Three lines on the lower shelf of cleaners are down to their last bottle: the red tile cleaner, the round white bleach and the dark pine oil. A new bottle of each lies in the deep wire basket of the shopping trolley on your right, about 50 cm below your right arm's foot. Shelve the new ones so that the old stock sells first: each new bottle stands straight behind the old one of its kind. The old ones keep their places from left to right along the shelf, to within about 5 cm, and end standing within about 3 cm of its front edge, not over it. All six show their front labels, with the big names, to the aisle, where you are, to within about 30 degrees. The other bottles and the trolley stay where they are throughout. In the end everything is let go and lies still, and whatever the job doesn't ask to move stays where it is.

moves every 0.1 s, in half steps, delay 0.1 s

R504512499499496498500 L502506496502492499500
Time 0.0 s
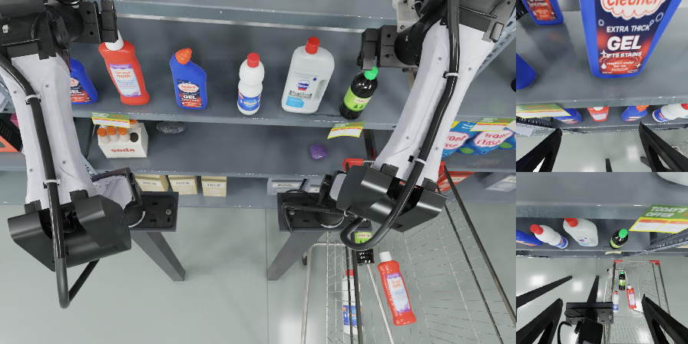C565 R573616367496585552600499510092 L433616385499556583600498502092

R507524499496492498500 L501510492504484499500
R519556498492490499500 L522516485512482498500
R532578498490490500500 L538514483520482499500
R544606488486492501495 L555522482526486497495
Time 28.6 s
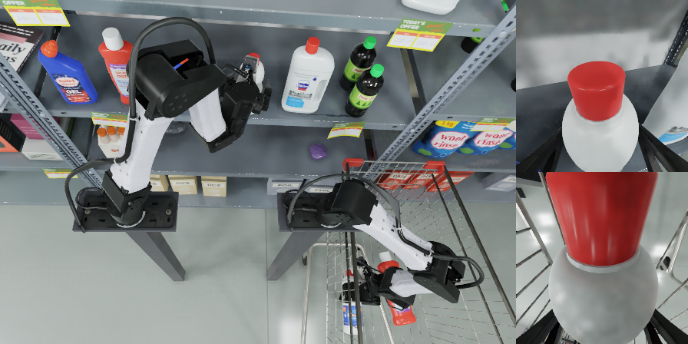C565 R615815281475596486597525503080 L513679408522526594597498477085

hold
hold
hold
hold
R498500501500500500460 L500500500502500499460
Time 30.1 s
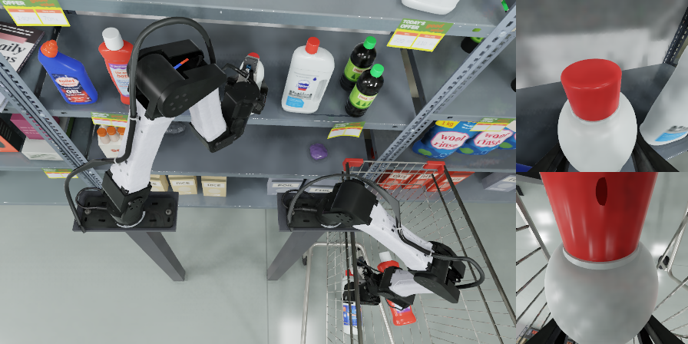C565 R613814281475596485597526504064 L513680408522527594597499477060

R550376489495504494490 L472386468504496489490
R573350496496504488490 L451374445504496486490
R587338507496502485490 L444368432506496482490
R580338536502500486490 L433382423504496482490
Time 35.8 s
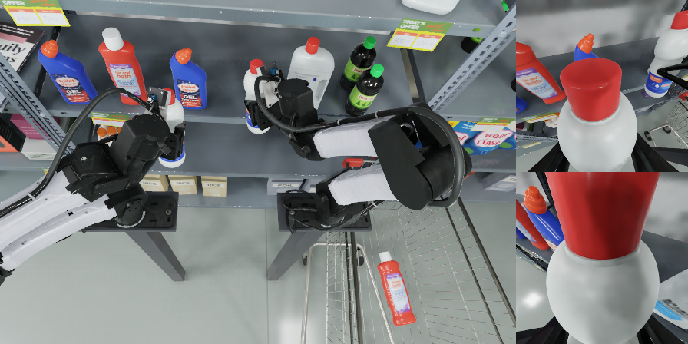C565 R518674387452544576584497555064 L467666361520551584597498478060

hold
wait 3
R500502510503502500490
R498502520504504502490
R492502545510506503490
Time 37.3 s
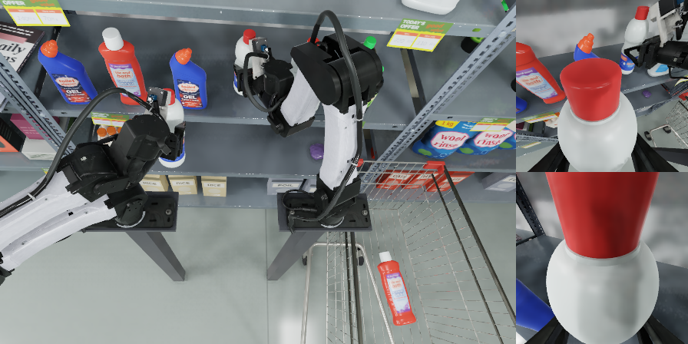C565 R511677418457522587589497545064 L467666361520551584597498478060

R496530557
R497524535
R499524524
R503526510
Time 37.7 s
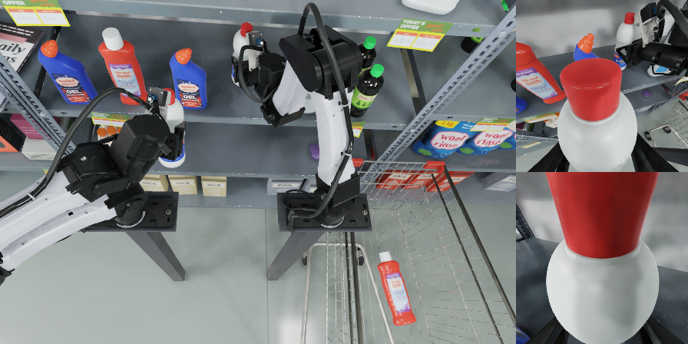C565 R509682428459520589590496543063 L467666361520551584597498478060

R506528501
R508522497
R508518497
R509512498
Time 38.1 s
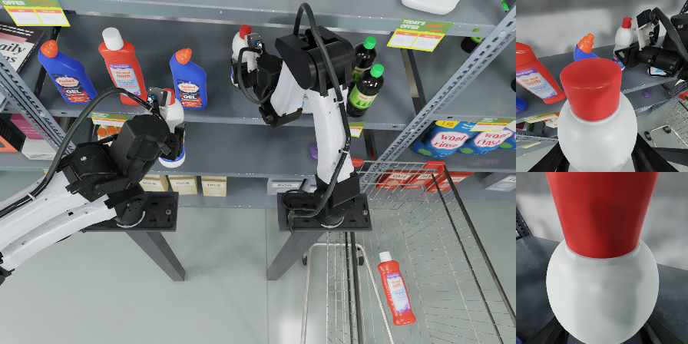C565 R508685429459520589590496543063 L467666361520551584597498478060

R508512497
R509512495
R509512495
R509514495
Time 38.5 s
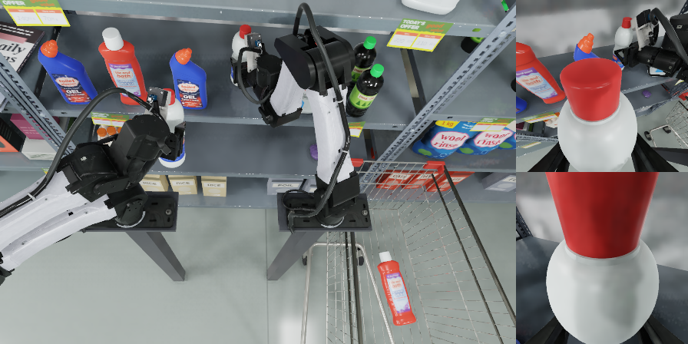C565 R508685430459519589590496543063 L467666361520551584597498477060

R508512494
R508514494498502497528
R507514492496502498528
R507516492496502498523
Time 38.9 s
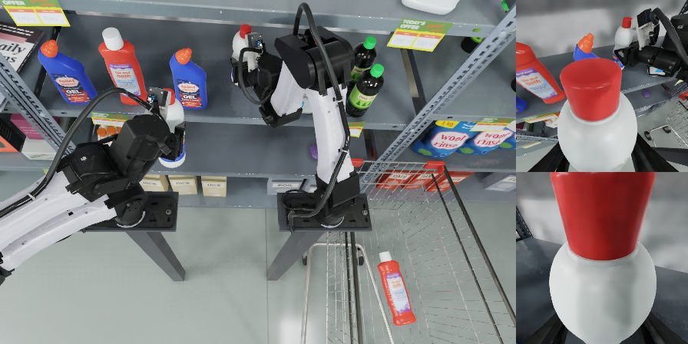C565 R509684430458516589590495543078 L467666361520551584597498477060

R505526491492500496500
R505526491492500496500
R505526491492500496500
R504524489492500496500
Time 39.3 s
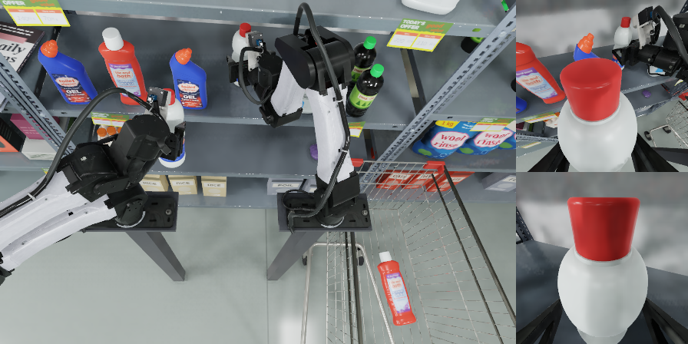C565 R509683430459516590590495543090 L467666361520551584597498477060

R503520490493500498500
R504516492493500498500
R501512494
R500506497
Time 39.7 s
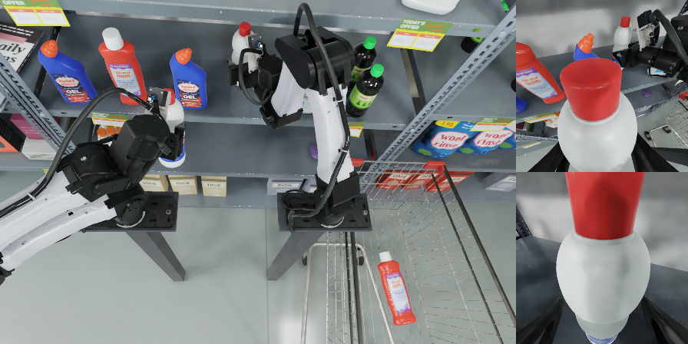C565 R509685429459519589590495543090 L467666361520551584597498477060

hold
hold
R508500494500508500500
R517498489500516500500
R524490469500524503500
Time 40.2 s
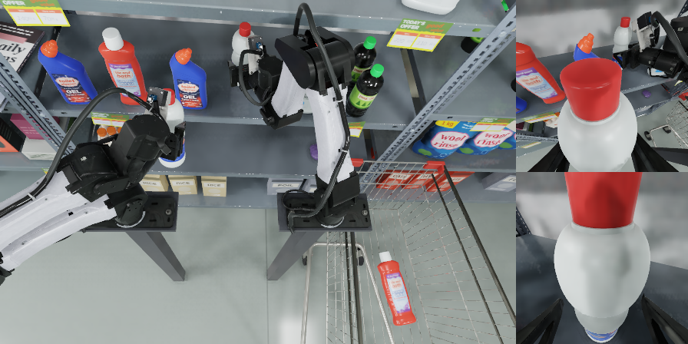C565 R510687429460521589591495542090 L467666361520551584597498477060

R524476453502530506500
R517462425501530507500 L507496505
R519442411502532509500 L513496510503502500490
R525446403495530507500 L529492523
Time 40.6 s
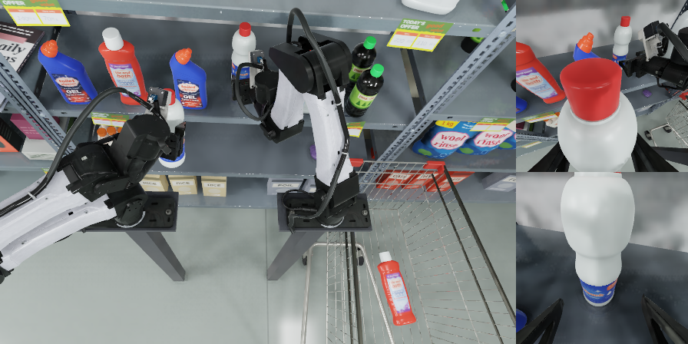C565 R513690417470527592594494532090 L468666362520551584597498477060

R534464401487528503500 L540490535506502501490
R544480414480524501500 L550500544504504505490
R550486427477520500500 L554504549505504506490
R556492445476514501500 L557510549507504505490
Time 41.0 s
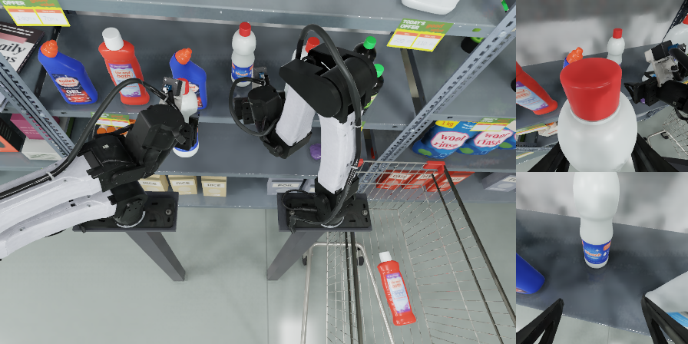C565 R519690399482543588596491525090 L476663368523547585597496476060

R555496454474510500500 L551514551507504505490
R564504459468506498500 L547518550507504505490
R574510464465502497500 L545518551508502504490
R588514466463500499500 L545518554510504503490
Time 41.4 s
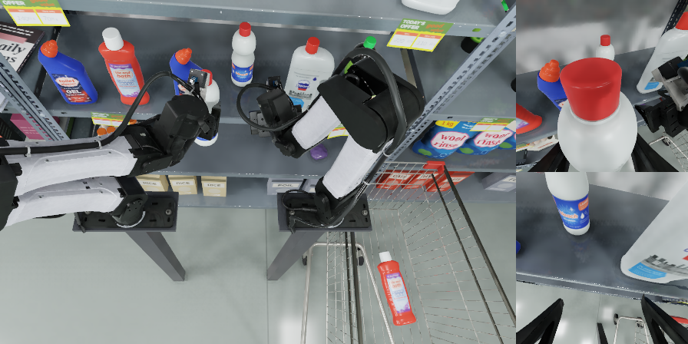C565 R532694389492564576597487521090 L488665376525544586596498473060

R595522463459496494500 L545516556511504501490
R604528458459492494500 L547516560514504502490
R606528459462488494500 L550520563516506500490
R606530457466486496500 L550526570513506500490
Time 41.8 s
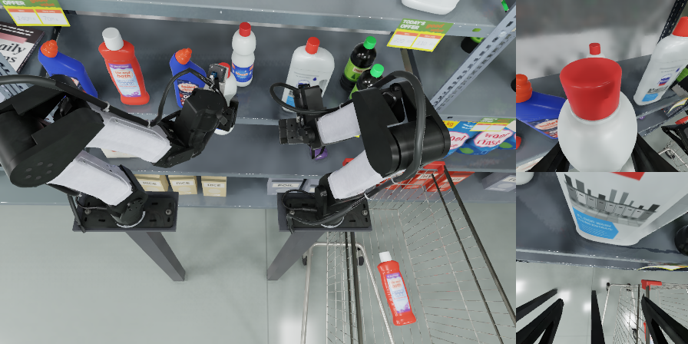C565 R554701381502583556598488515090 L498667386528536589596497471060

R605534455471482495500 L548534574513506500490
R605538452473480496500 L542534579511506501490
R605546442471480495500 L537536578508506501490
R605548439475478497500 L522530569507504502490
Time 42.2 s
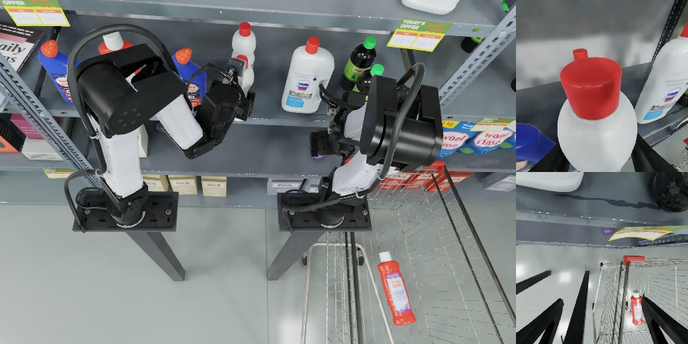C565 R576708371506593537599489513090 L507673399530529591595497470060

R609546444479478496500 L516522562506502501490
R617544451485478494500 L506518543
R622544454489478493500 L502514532
R622552444488478494500 L495512517
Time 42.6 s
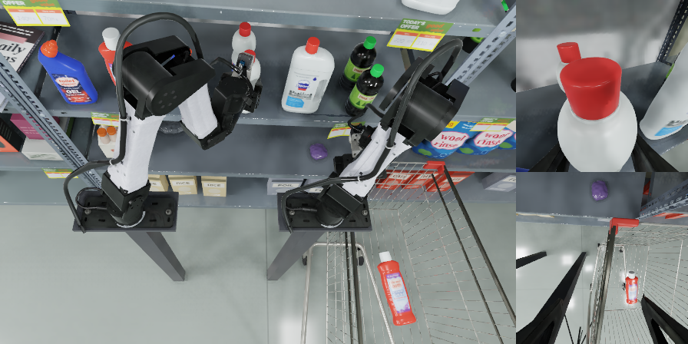C565 R594719356504598520599493512090 L511678409529528592595499470060

R620560438488478494500 L492512509
R619568434489478493500 L491508505
R615572426488480492500 L490506503
R609580421487480493500 L490506500
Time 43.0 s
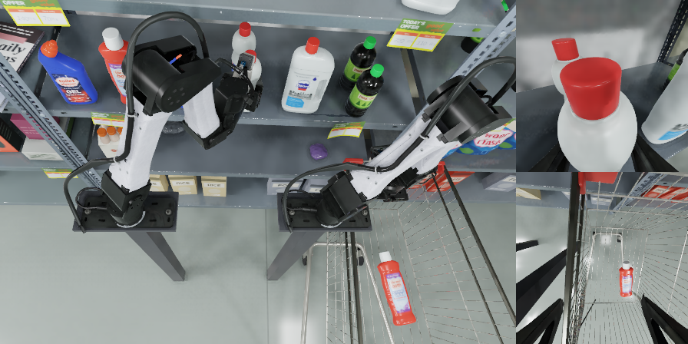C565 R611731343503599512599496513090 L512680411530526592595498470060

R604584415485480491500 L489506499
R600590410485482491500 L489506499
R595594407485482491500 L489506499
R591598405485482491500 L489506499
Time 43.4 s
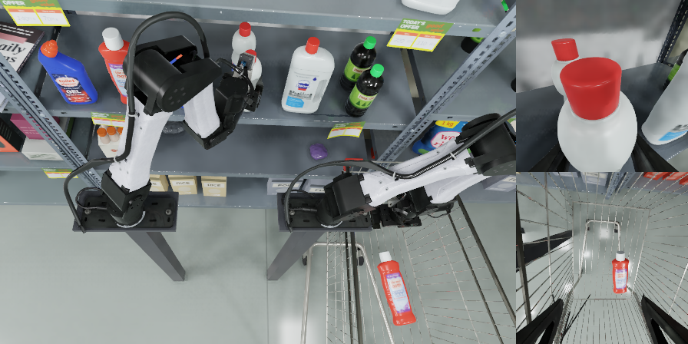C565 R626747329503600505599496515090 L512680411530526592595498470060

R587598403484482492500 L489506499
R584600403484484492500 L490506497
R583602401485484491500 L492506493
R578602399485486491500 L494508492498500501532
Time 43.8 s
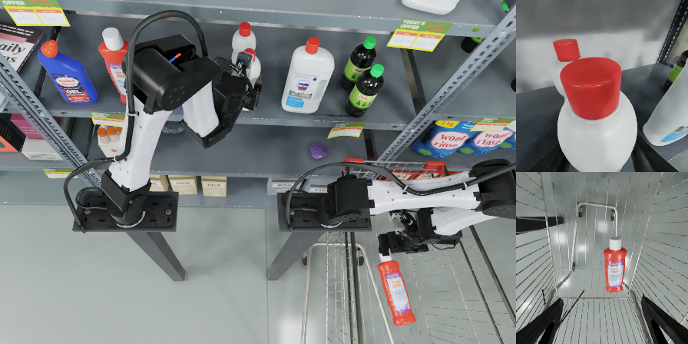C565 R638766313505600500598495518090 L511680411531526592595498469060

R574604398484488492500 L495508494498500501532
R565592408485490494500 L496510495497500502526
R552582418488492494500 L495520494494500505500
R538558439491492495500 L495518494494500505500
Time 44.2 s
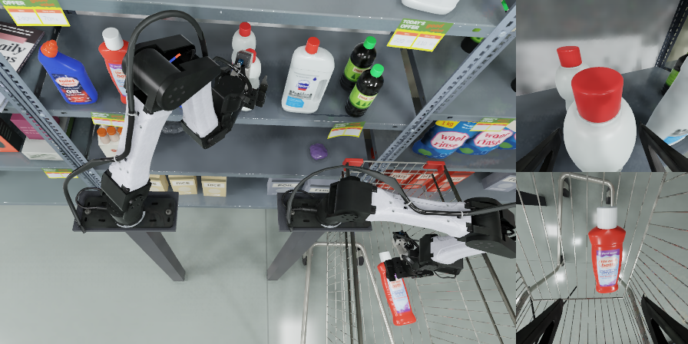C565 R649784298509599494598492520090 L511678411531523592595497469091

R528540455492494496500 L495516494495500504500
R520518477493494498500 L496512495
R517506486496494498500 L498508497
R514500492 L499506498
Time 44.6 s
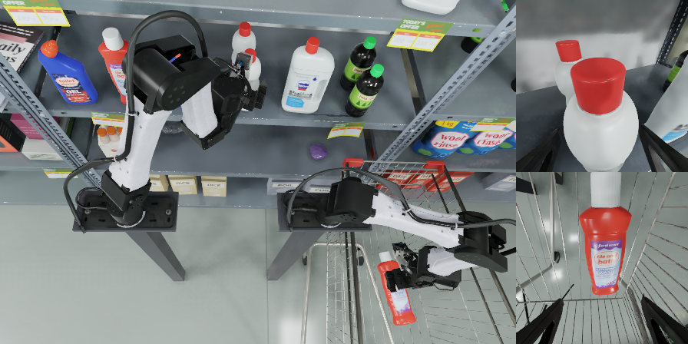C565 R652790292511599491597491522090 L511680411531525592595498469091

R512500493 L499504498
R509500493
R509500493
R508500494
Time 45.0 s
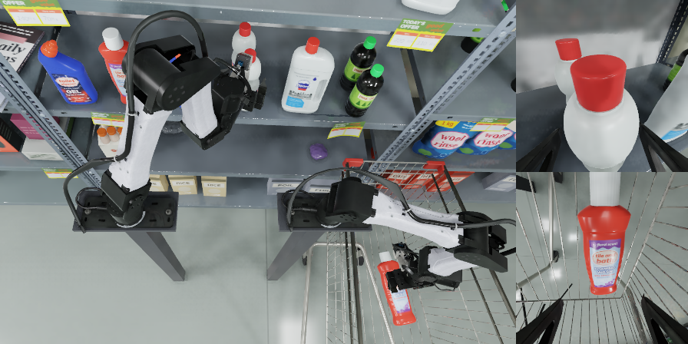C565 R652790292511599491597491523090 L511680411531525592595498469091

R503502495
hold
hold
hold
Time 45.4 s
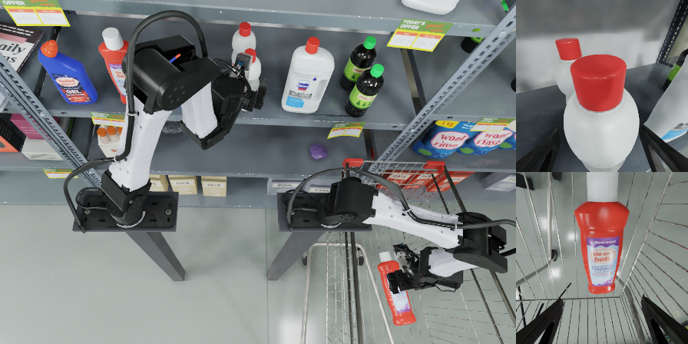C565 R653791291512599491597491524090 L511680411531525592595498469091

hold
hold
L494500492500498500500
L490498485500496500500
L483488465
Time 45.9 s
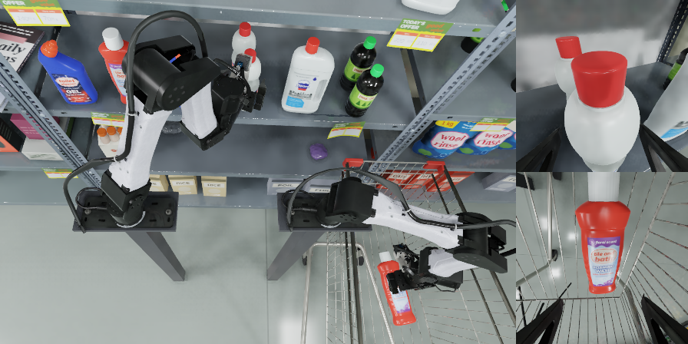C565 R653791291512599491597491524090 L510681410530527591595499469091

L481472447502494496500
L472450433502494493500
L469434425501494489500
L454436432497492492500
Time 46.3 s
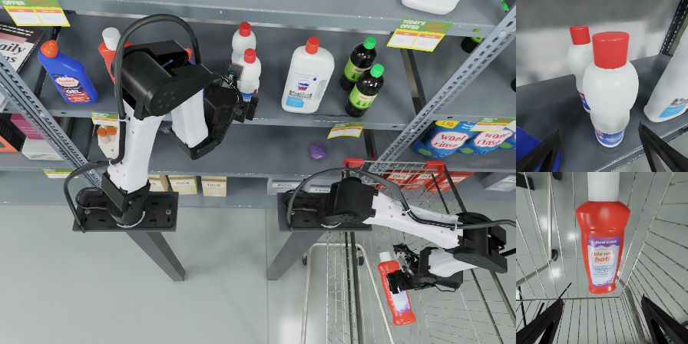C565 R653791291512599491597491524090 L504681401528531591596501471091

L443440441492490493500
L436440459492488493500
L432440472494488492500
L422444485494488492500
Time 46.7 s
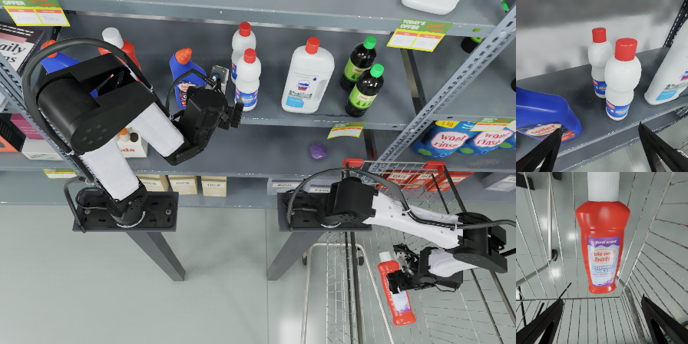C565 R653791291512599491597491524090 L495676391524539589596502474091

L411452494491488492500
L402456496491490492500
L395460497492494493500
L388466494495494494500
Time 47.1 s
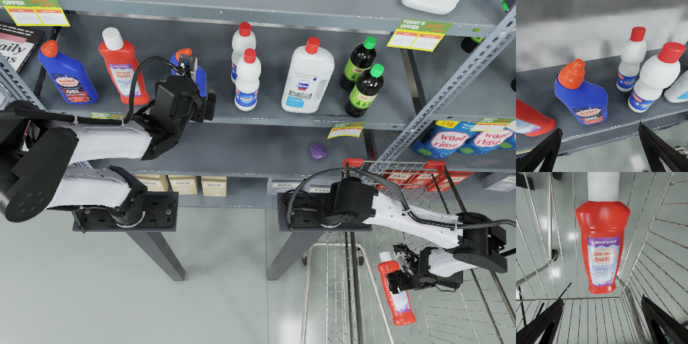C565 R653791291512599491597491524090 L474669389511548587599500487091

L389472491496496495500
L393482493499496498500
L395488497502494499500
L407496502503496500500
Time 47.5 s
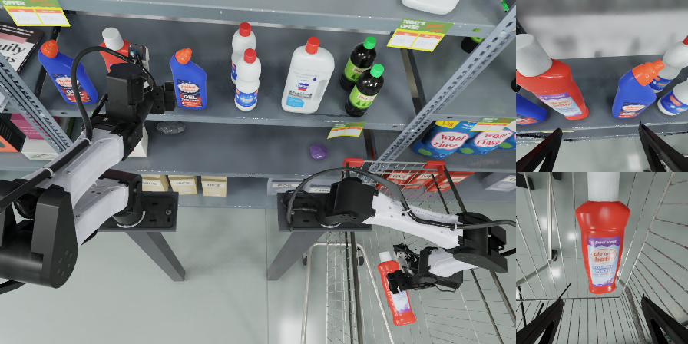C565 R653791291512599491597491524090 L448666388499551586600497502091

L415502506501496502500
L446504509501500502500
L467502513503504500500
L492496512504506502500
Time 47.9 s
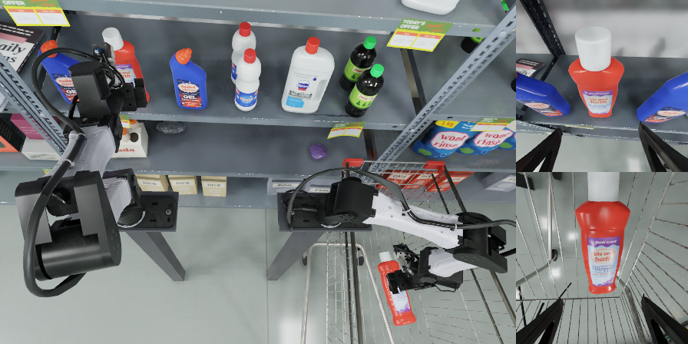C565 R653791291512599491597491524090 L432668388491552585599497512091

L500490510506508501500
L506488508506506501500
L505488506504506502500
L503488508504504502500
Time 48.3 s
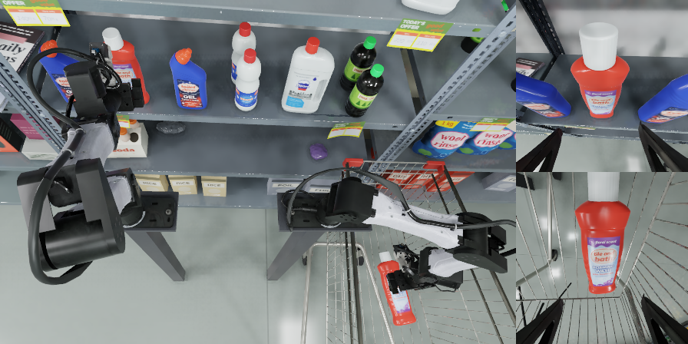C565 R653791291512599491597491524090 L431669389492552585599497511091

L503488508504504502500
L502490506
L502490506
L501492504
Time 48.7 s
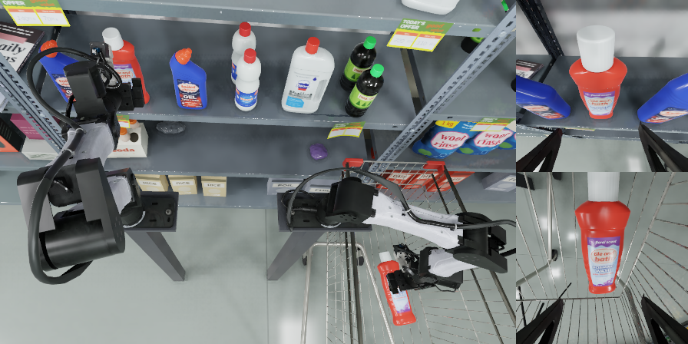C565 R653791291512599491597491524090 L432668389493551586599497510091

L501492504
L500492503
L500492503
L500494503
L500494503
L500494503
L500494503
L500494503
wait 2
